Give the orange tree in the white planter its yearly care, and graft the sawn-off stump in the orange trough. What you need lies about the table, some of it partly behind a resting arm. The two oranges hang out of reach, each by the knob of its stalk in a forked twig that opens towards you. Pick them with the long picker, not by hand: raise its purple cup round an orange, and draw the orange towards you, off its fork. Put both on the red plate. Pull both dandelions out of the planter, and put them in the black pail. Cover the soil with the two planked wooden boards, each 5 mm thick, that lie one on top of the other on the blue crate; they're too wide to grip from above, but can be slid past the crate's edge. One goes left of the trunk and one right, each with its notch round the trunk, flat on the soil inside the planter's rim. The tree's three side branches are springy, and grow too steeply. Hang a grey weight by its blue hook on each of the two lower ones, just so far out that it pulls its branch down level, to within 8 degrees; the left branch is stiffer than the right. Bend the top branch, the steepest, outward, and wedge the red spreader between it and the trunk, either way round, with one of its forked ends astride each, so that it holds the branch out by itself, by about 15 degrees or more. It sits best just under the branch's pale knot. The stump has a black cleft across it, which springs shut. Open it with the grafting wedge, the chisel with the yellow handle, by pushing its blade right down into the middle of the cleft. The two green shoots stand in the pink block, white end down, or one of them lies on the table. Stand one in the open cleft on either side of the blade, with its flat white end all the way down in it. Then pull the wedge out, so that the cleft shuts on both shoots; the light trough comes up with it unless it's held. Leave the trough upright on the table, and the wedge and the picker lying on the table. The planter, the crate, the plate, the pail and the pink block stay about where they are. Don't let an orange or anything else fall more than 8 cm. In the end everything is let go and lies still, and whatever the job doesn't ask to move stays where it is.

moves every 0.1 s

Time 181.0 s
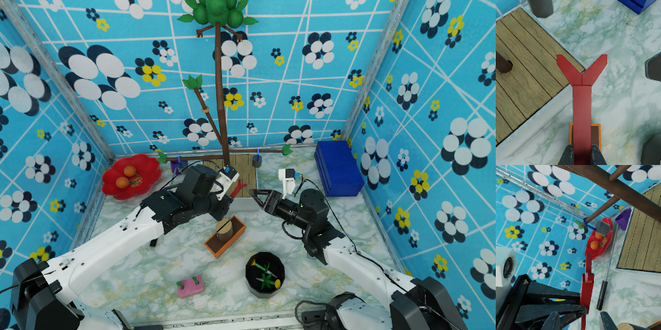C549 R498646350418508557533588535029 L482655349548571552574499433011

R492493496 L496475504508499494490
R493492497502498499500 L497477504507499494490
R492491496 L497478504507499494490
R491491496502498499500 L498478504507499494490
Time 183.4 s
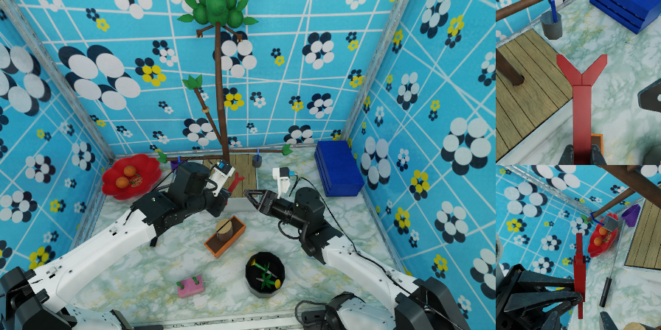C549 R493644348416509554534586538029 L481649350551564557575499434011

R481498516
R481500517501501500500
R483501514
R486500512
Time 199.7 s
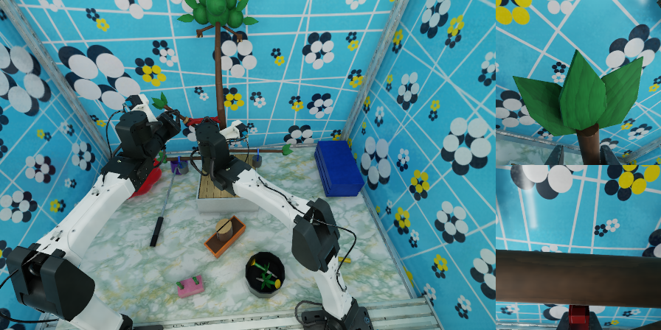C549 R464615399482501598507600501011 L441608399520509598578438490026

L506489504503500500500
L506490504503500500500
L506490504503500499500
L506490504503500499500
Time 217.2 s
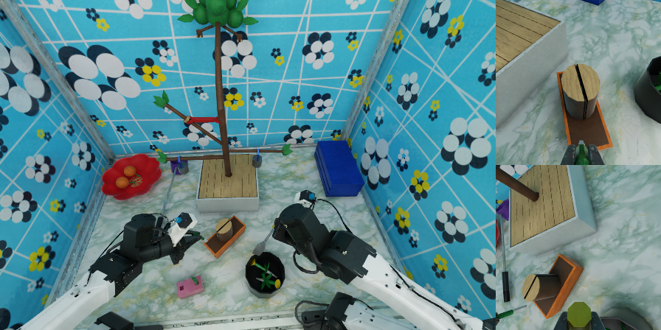C549 R516655330470567568586550489014 L458673327572551546555498416009

R463457517530484497490 L501496503
R464457516529484498490 L500498502
R464456516529484498490
R464455515529484499490
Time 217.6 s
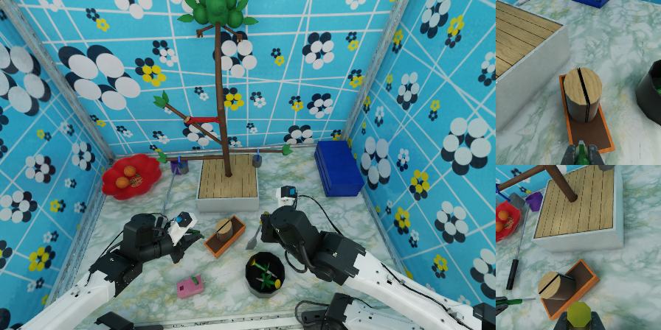C549 R506651332461557572589542516014 L458672328572550547555499417009

R463455513530483499490
R462454511529483500490
R461453510529482500490
R460452508528481501490
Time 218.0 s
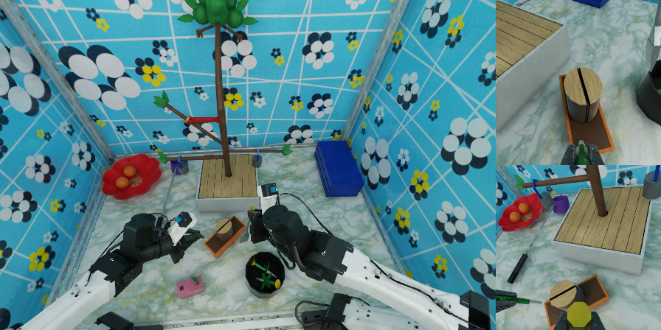C549 R496647334451548573587528540014 L458672328572550547555499417009

R459451506528480502490
R459448505528480503490
R458444505528480504490
R460442507527482506490
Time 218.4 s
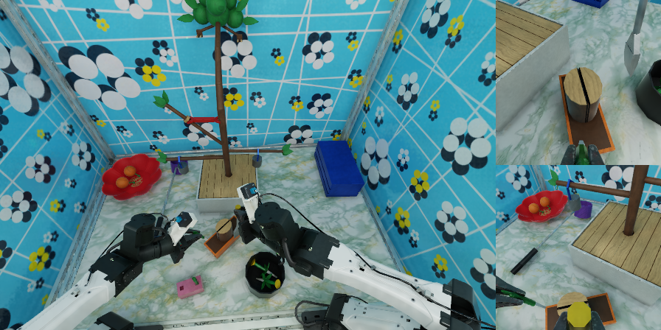C549 R486646335441542569579512560014 L458672328572550547555499417009

R462438509526484509490
R470446509523489511490
R478457508519492512490
R486467506515496512490
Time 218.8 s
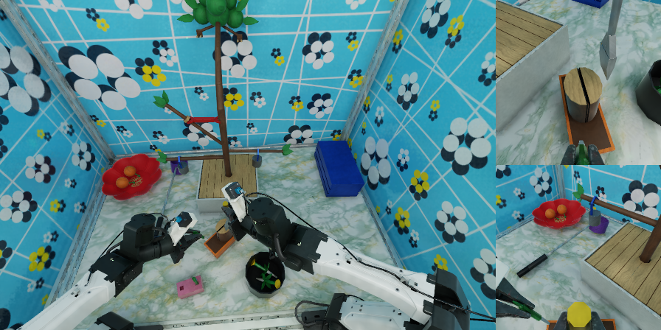C549 R478642336433535565570502571014 L458672328572550547555499417009

R491476505512498512490
R495482504509500510490
R496478505508500510490
R496474505508500511490
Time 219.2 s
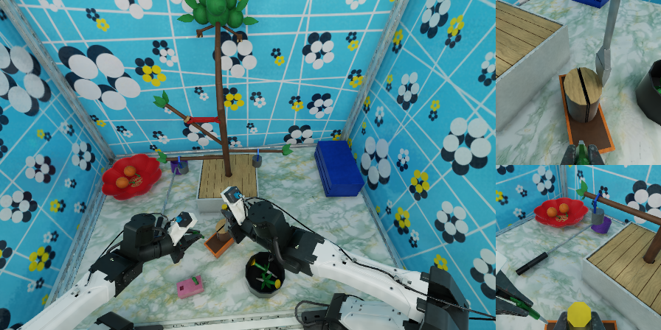C549 R478646335432535564569501572014 L458672328572550547555499417009

R496474505508501511490
R497477505507501510490
R497478505507501510490
R497479505507501509490
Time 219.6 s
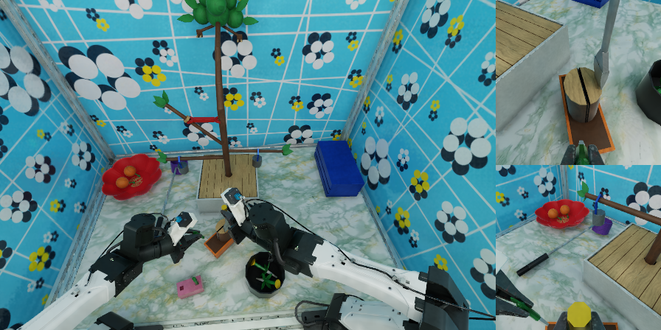C549 R478647335431533565569501573014 L458672328572550547555499417009

R497482505506501508490
R498482504506501508490
R498482504505501507490
R498482504505501507490
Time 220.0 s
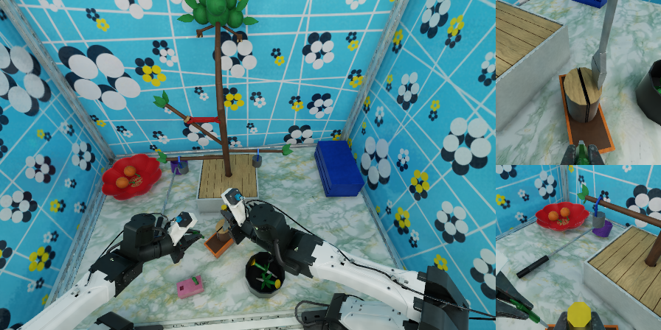C549 R477647335431532565569501573014 L458672328572550547555499417009

R498482504505501507490
R498482504505501507490
R498482504505501507490
R498482504504501506490
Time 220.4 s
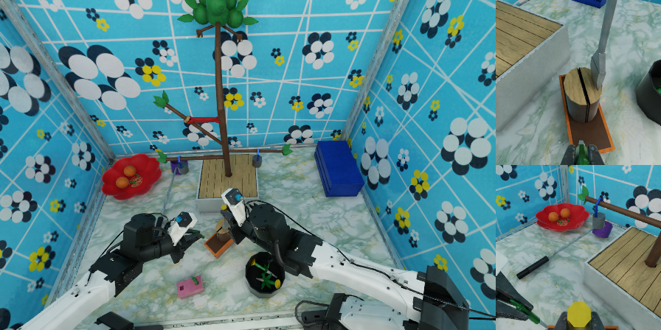C549 R477647336431531565569501573014 L458672328572550547555499417009

R498482504504501506490
R499483504504501505490
R499485503503501505490
R500489503502501503490
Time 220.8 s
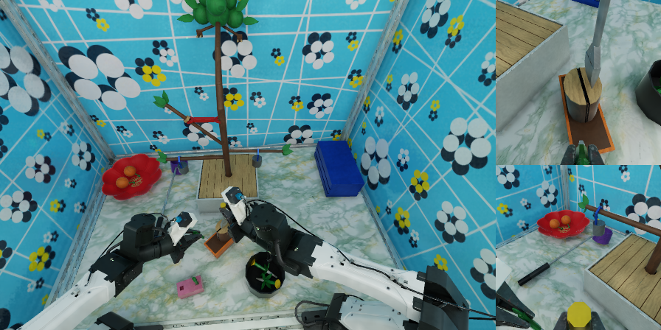C549 R477644336430527566569502573014 L458672327572550547555499416009

R500492502
R501495501
R501495501
R501495501
R500495501
R500495501
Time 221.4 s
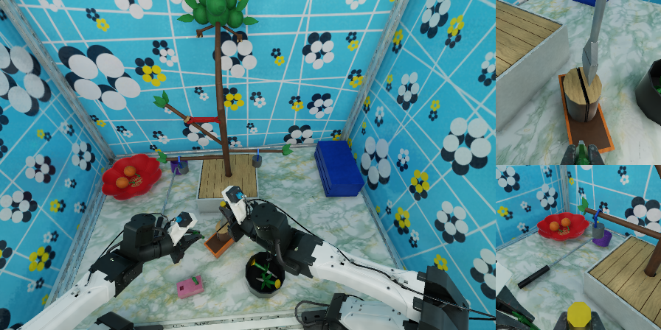C549 R477643336429526566569502573014 L458672327573550547555499416009

R500497500
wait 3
R501502500
R500504501
R499507502499501498490
R499509503
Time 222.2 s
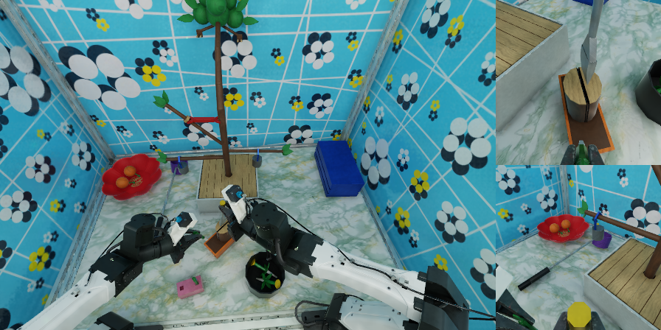C549 R477642337430525566569502572014 L458672327573550547555499416009

R498511503498501497490
R498513503498501497490
R498512503498501497490
R498511503498500497490
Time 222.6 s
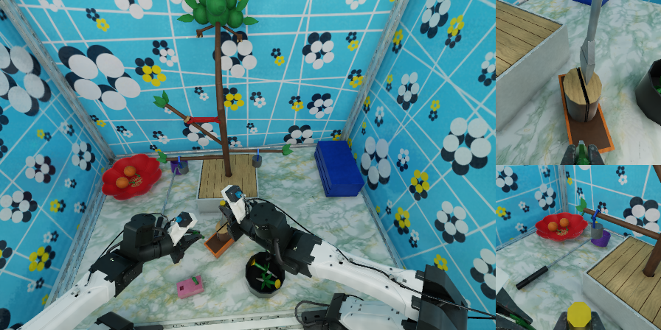C549 R477643337430526567569502572014 L458672327573550547555499416009

R498509502
R498509502
R498508501
R498508501
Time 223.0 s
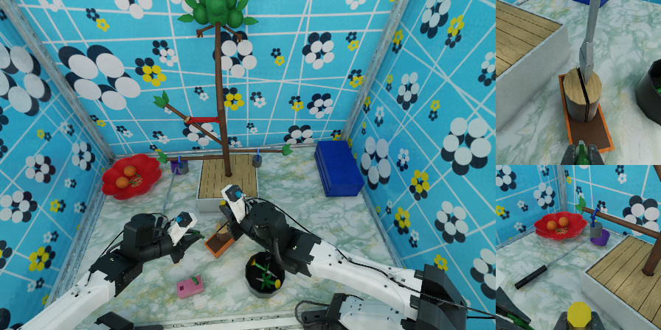C549 R477644338431527567570502572014 L458672327573550547555499416009

R498507501
R499505500
R499502499
R500501499
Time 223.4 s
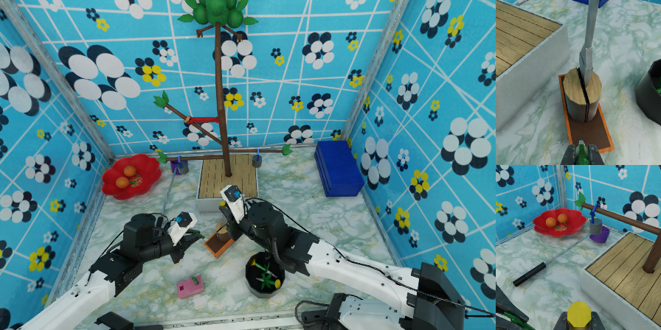C549 R476645338431528567570501571014 L458672327573550547555499416009

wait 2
R499501499
R497502498
R496504498500499499490
R496505498
R496506499500499498490
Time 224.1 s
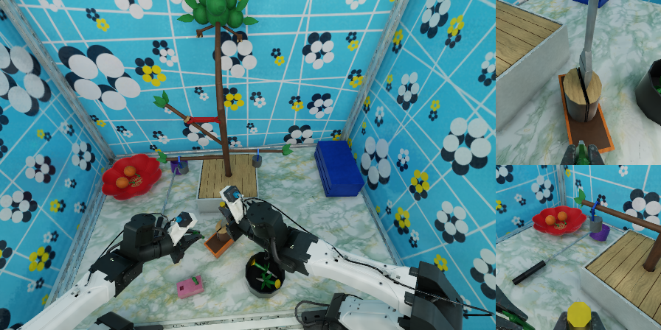C549 R476647338432530567570501571014 L458672327573550547555499416009

R497505499
R498508499499499498490
R499511498498499497490
R499512498498499496490
R498514497497499496490
R499516496497499495490
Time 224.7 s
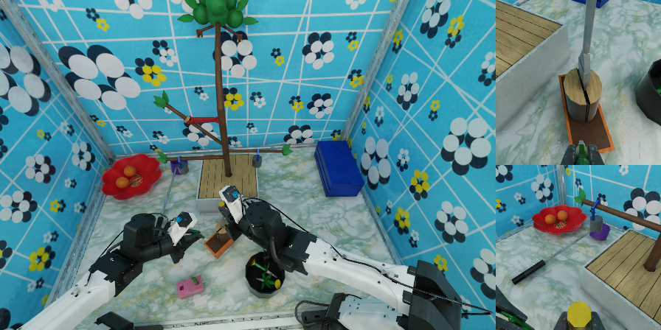C549 R476647338432530566570501572014 L458672327573550547555499416009

R500516496497499495490
R501516496497499495490
R501516497497500495490
R500516496497499495490
R501516496497499495490
R501516497497500495490
R501516496497500495490
R501516496497500495490
R501516496497499495490
R501516496497499495490
R501516496497499495490
R501515497497499495490
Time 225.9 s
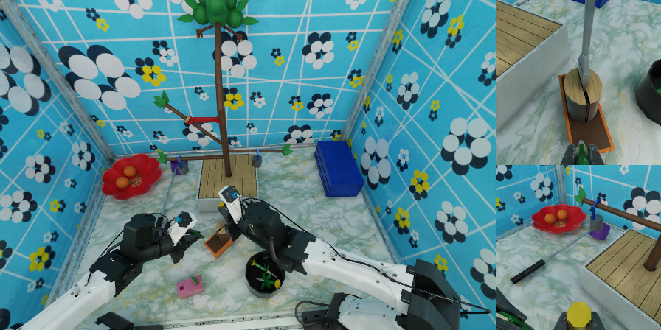C549 R475647338432531567570500571014 L458672327573550547555499416009

R502515497497500495490
R502515498497500495490
R502515498497500495490
R502514498497499496490
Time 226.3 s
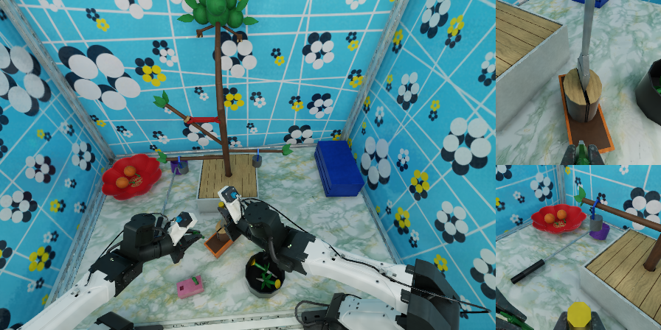C549 R475648338432531567570500571014 L458672327573550547555499416009

R503514498497500496490
R502513498497500496490
R502507499
R502504499
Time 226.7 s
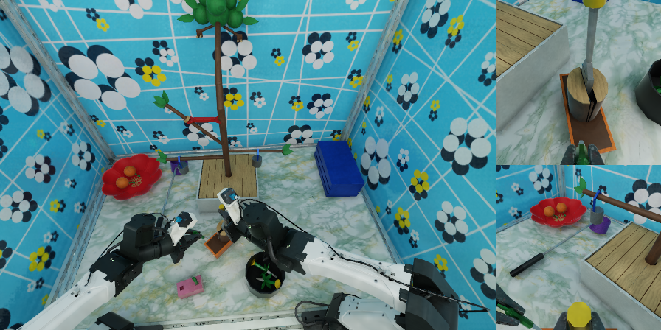C549 R475650338433534566570499572014 L458672327573550547555499416009

R502503499
R502503499
R501503499
R501502500
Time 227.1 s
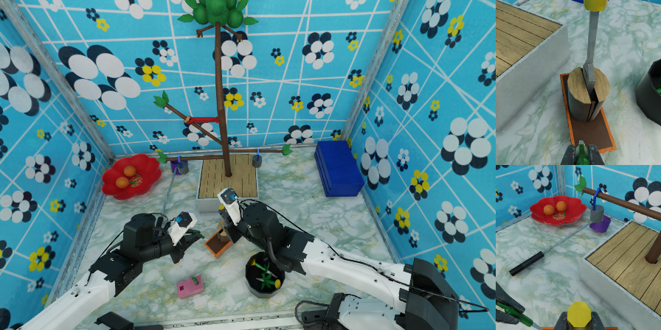C549 R476651338433535566570499572014 L458672327573550547555499416009

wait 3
R500501500
R498501501
R497502502
R496504502
R495506503
R494507503500500500490
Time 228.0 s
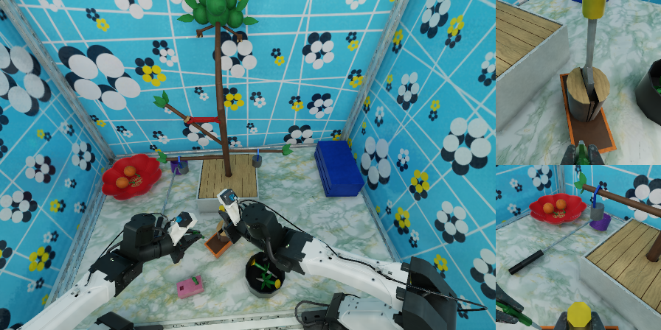C549 R475652338433536566570499571014 L458672327573550547555499416009

R495507502499500500490
R496508502499500499490
R496504502
R496504502500500500490
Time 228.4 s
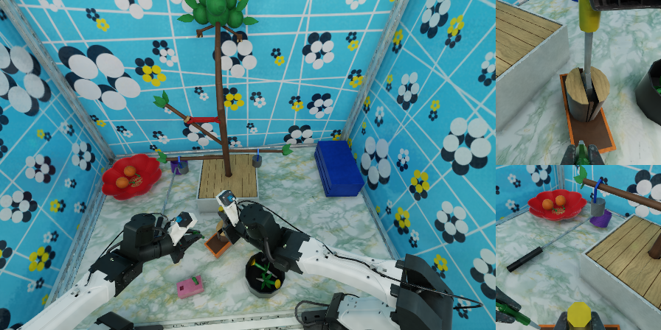C549 R475654338434537565570499571014 L458672327573550547555499416009

R497505501499500499490
R497506501
R497506501
R497506501
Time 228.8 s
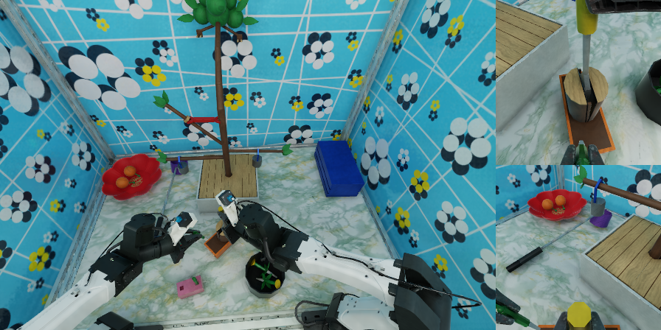C549 R474655339434537565570499571014 L458672327573550547555499416009

R498506501
R498506500
R498505500
R498505500
R498505500
R498505500
R498505500
R498505500
R499500500
R500495500500500500490
R500495500
R499493500
R499494500
R499493500
R499493501
R499493501
R499493500500500501520
R499494500500500501520
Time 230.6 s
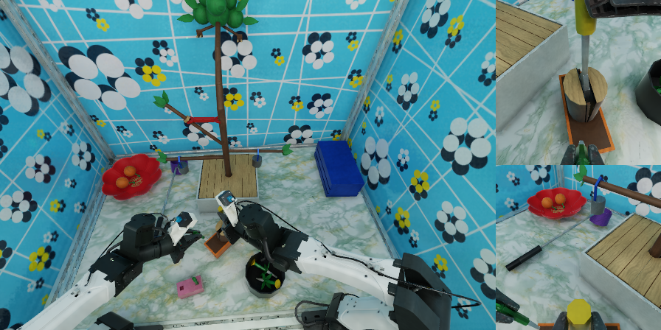C549 R475658338436542564570498571024 L458672327573550547555499416009

R499492501501500501517
R492473505505500509500
R489464507508500513500
R488463507508500513500
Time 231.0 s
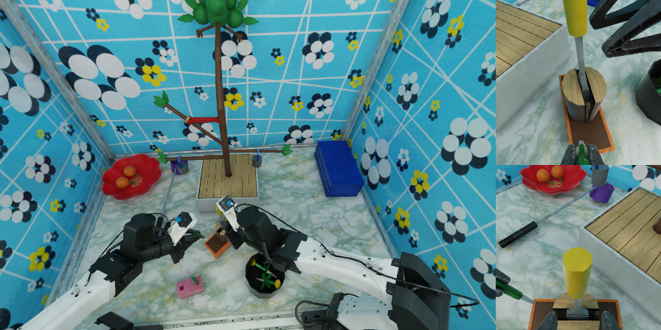C549 R477663337439549562570496572033 L458672327573550547555499416009

R488463507508500513500
R489465507507500512500
R491470506506500511500 L496495500495495501492
R494478504505500508500 L490490500491489503492
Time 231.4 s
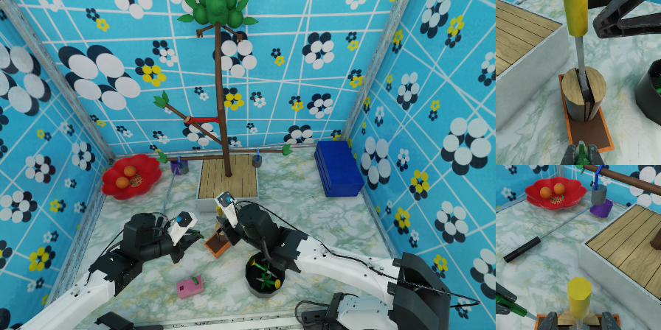C549 R475657338436542564570498571033 L458671328572551547556498417009

R502485498503500505500 L492482504490484504492
R510490493501501502500 L496479507490481506492
R516492487 L506481510491481508492
R520497483 L512483515492481510492
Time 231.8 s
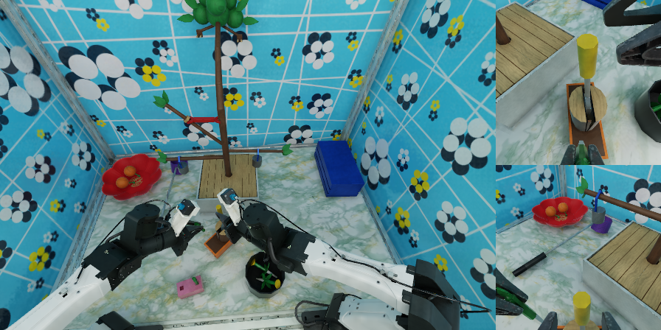C549 R476648336432533565569500572033 L462661330564556552565496424009

R519509484497500495500 L509492514493484510492
R518525485496498492500 L512497515494488509492
R516537485494497490500 L517499514496491508492
R513540487494496490500 L518500512497494507492
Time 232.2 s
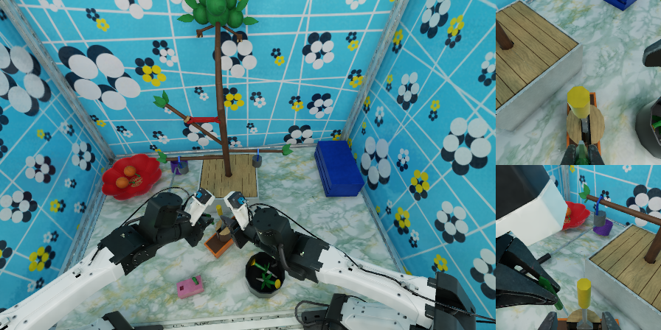C549 R480647332431533564568501573033 L470657333557563553569498428009

R514546485494493489500 L511504507498495505492
R513550484494491489500 L499509505499495503492
R514553483494491489500 L495511504499495503492
R511543488495493490500 L495510504499496502492
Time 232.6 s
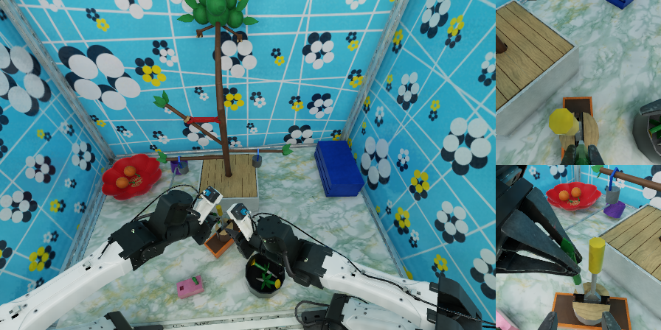C549 R482657327428540557562502578033 L473658334555565553570499428009

R511536492496495492500 L495512503499496502492
R510531494497496493500 L495511503499496502492
R512532495497497492500 L496511502499497502492
R511530496498498493500 L495512502499497502492
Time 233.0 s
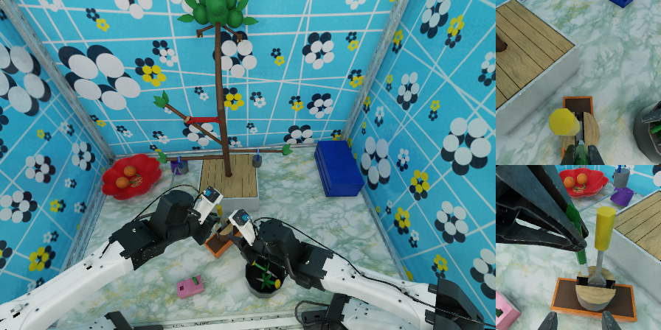C549 R483662325427543553560502580033 L473658334555565553570499429009

R510527497498498493500 L495513502499497502492
R510525497498498494500 L495513502499497502492
R510523498498499494500 L496513502499497502492
R510524498498499494500 L496513502499497502492
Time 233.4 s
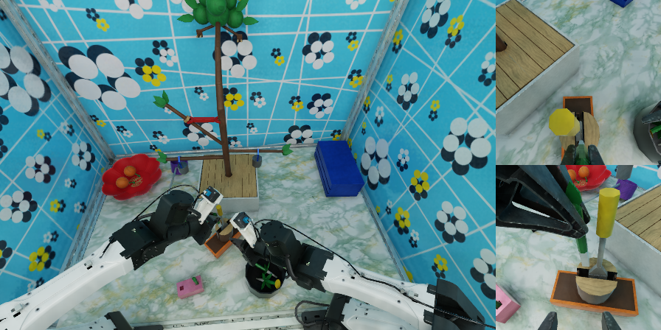C549 R484665324427545551559502581033 L473658334555565553570499429009

R510524498498499494500 L496512501499497502492
R510523498499499494500 L495512501499497502492
R508520499499499495500 L495512502499497502492
R507517499499500495500 L496510502499497502492
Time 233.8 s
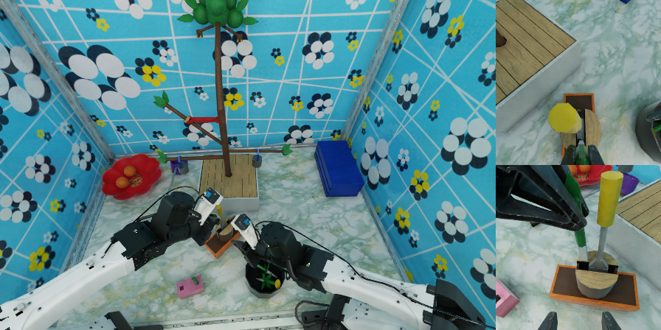C549 R485667324428547551558502581033 L472660334553566553571499429009

R507516500499500495500 L498505502
R507516500499500495500 L499501501
R507516500499500495500
R506515499499500496500
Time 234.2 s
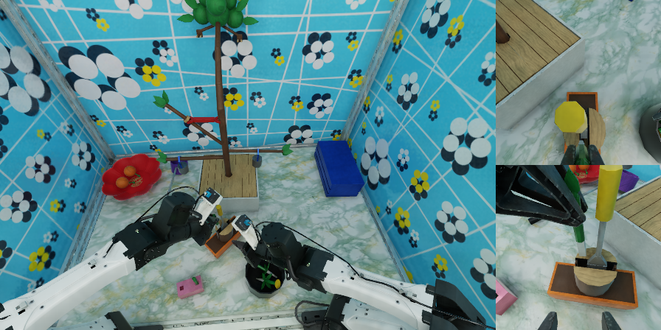C549 R486669324428548551558501581033 L472661335552567554572500431009

R504511499499500497500
R502507499
R501503500
R501502500
R501502500
R500502500
R500502500
R500502500
R500502500
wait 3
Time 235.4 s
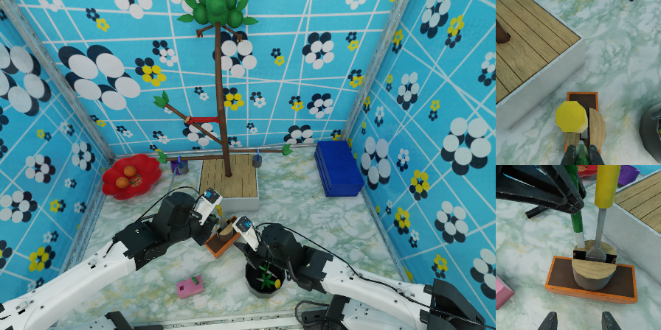C549 R487671324429550550558500581033 L472661335552567554572500431009

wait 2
L500502500
L501503500
L501505500500500501492
L502505501500500501492
L503505501499500501492
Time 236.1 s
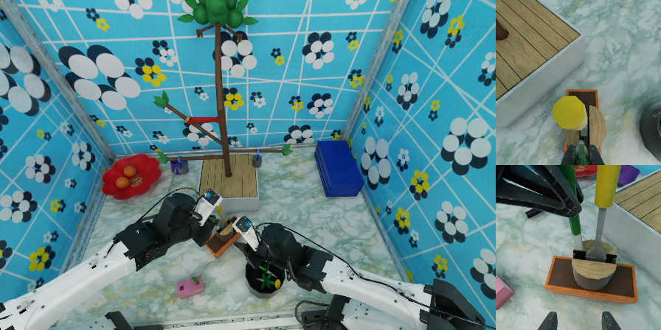C549 R487671324429550550558500581033 L471662335551567553572500431009

L504506501
L503506502
L503505502
L502503502
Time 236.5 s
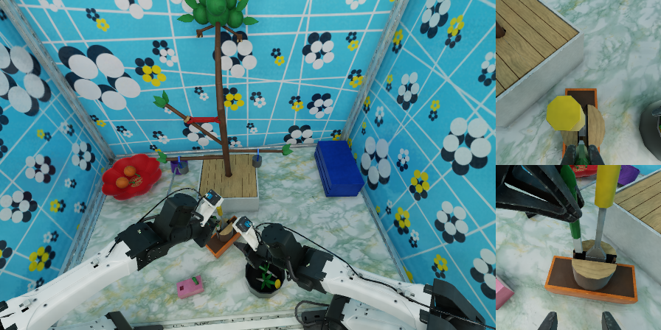C549 R487671324429550550558500581033 L472663334551568553572500431009

L502503502
L502503502
L502503502
L502502502
hold
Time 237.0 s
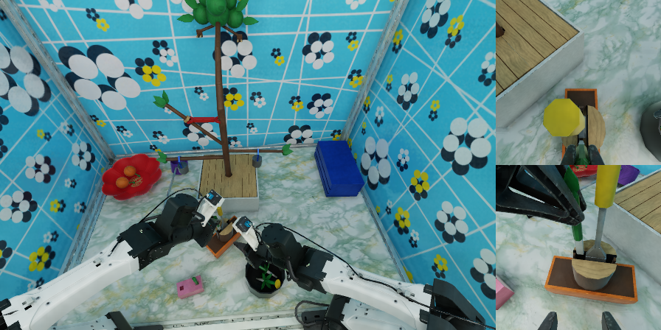C549 R487671324429550550558500581033 L472664335551568553572500431009

hold
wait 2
L500501500500500501492
L501503500499501501492
L501505500
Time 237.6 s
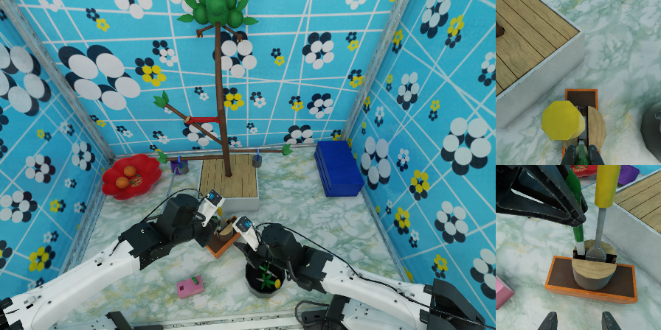C549 R487671324429550550558500581033 L473665335550569553572500431009

L501506500498501501492
L500506500498500501492
L500507500497500501492
L500507500497500501492
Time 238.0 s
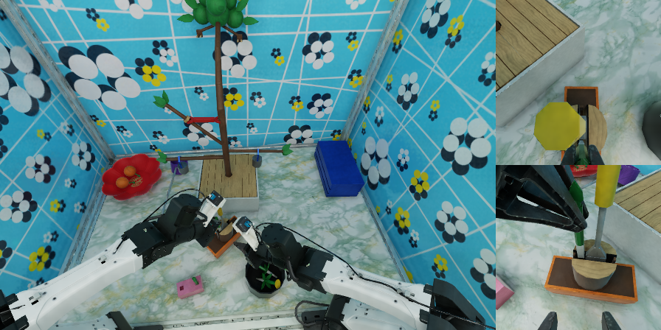C549 R487671324429550550558500581033 L473667335549570552572500431009

L500508500497500501492
L500507500
L500507500497501501492
L500507500497501502492
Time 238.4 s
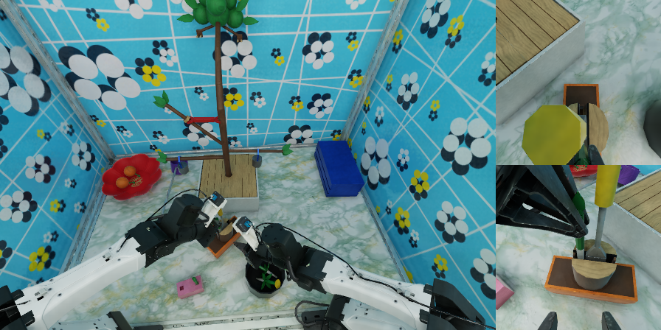C549 R487671324429550550558500581033 L473669335548572550573499431009

L500508500497501502492
L500507500
L500506500498500501492
L500505500
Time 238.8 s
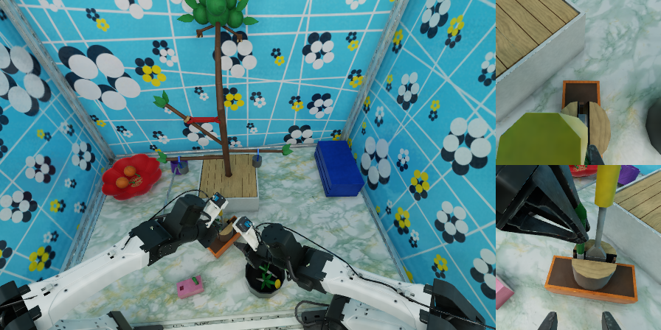C549 R487671324429550550558500581033 L473671336547573549573499431009

L500506500498500501492
L499505500
L499504499
L499503499
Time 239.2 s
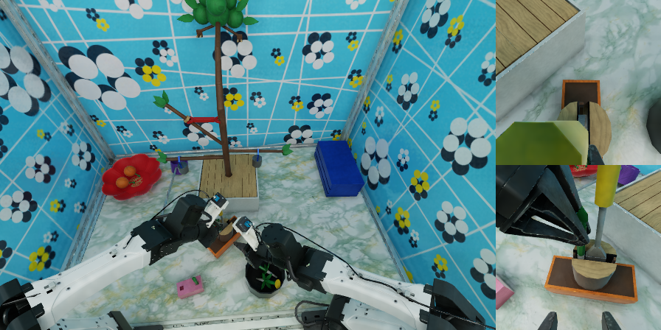C549 R487671324429550550558500581033 L473672336547574549573499431009

L499503499
L499503499
L499503499
L499503499
L499503499
L499503499
L500503499
L500503498
L500503498
L499503498
L499503499
L499503498
L499503498
L499503498
L500500500500500500492
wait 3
R492500493502502503500 L500500500500500500514
R483499487504504507500 L500500500500500500511
R474501478504503510500 L500500500500500500509
R470498476504503512500 L501495501
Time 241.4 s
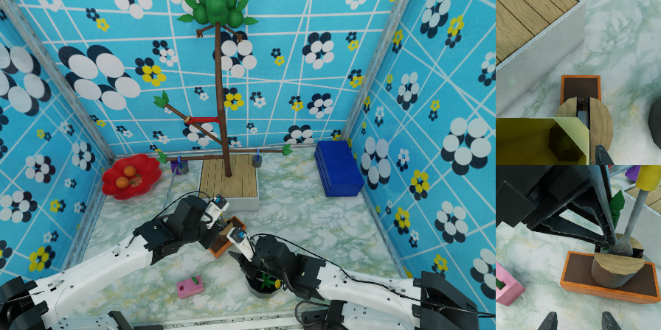C549 R482675317428549549556500583033 L473674335546575547573499431020

R470493478505504515500 L501491502
R472493478504503513500 L499490500
R474497477503501511500 L496489497501500500500
R475500476502500509500 L494488494
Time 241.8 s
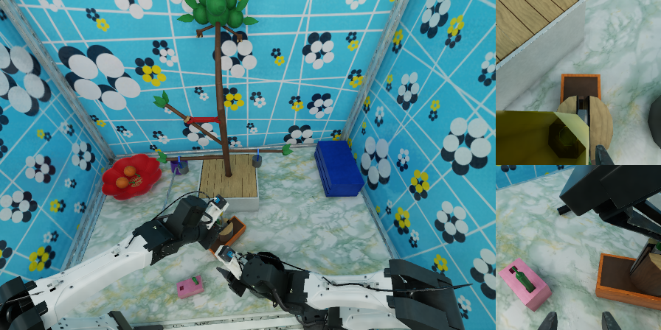C549 R473679307424545547552500585033 L472674335545576547573499431020

R481499482501501508500 L494487494500500500500
R482503480501500507500 L493482492
R482505478501500506500 L491480490
R481508475501499505500 L490477490501500500500
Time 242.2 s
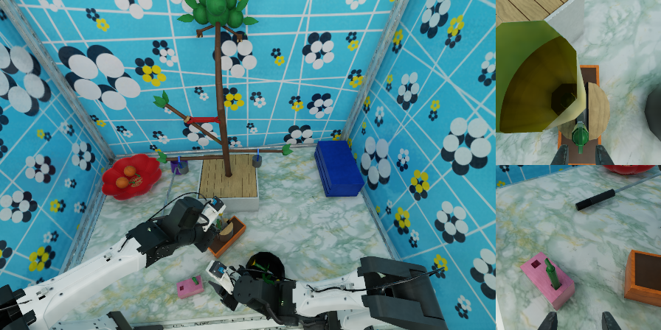C549 R468685299422545543548499588033 L470672332544577546573499431020

R485506479500499504500 L492469491503501498500
R488500486500501505500 L493463493505503496500
R491493494500502506500 L498464496507510493500
R492490498500503506500 L501468498509518491500
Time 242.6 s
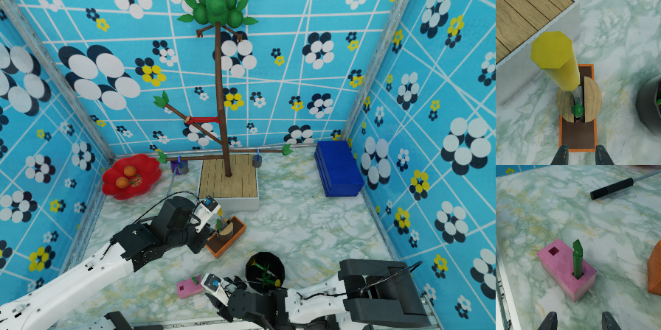C549 R465689294422547541546498589033 L467666329549575545570498428020

R493488501500503506500 L498480503509524491500
R494488501500503506500 L496490505510528491500
R494488500500502505500 L497496505511530490500
R494488500500502505500 L500498503512533490500
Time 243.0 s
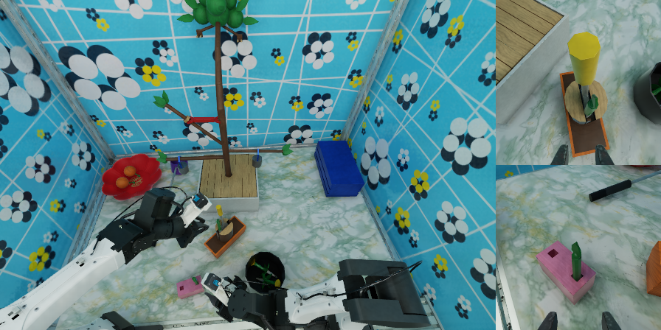C549 R465689294422546542547499588033 L463665332563569537554496416020

R494490500500502505500 L505497506513534489500
R494491500500501504500 L505498509513535488500
R495493500500501503500 L502503516512534488500
R497496500 L499502522511532488500
